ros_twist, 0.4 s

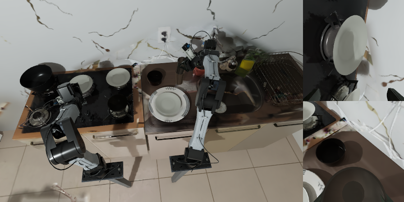R 547 -275 182, 55 60 -59, 74 -68 0, 58. L 427 361 150, 81 21 -55, 53 15 84, 84. Camera -150 -34 902, 53 -3 -85, -10 -99 -3

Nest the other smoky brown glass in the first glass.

right_twist: {linear: {x: -0.001, y: -0.003, z: -0.017}, angular: {x: 0.00, y: 0.00, z: 0.00}}
right_gripper: {position: 0.017}
left_twist: {linear: {x: 0.000, y: 0.000, z: 0.000}, angular: {x: 0.00, y: 0.00, z: 0.00}}
left_gripper: {position: 0.084}
